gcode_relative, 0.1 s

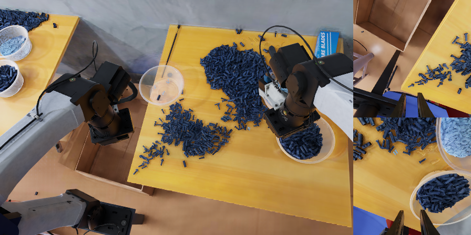R 297 -152 109, -2 -1 -100, 57 -82 0, 24. L 210 252 101, -2 0 -100, 47 -88 -1, 17. Camera 49 -3 720, 36 18 -92, 20 -97 -11

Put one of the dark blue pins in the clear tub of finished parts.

T1 G91 G1 X-5.0 Y11.9 Z-0.4 A0.0 B0.3 C-1.0 S23.4
T2 G91 G1 X0.0 Y0.0 Z0.0 A0.0 B0.0 C0.0 S17.3
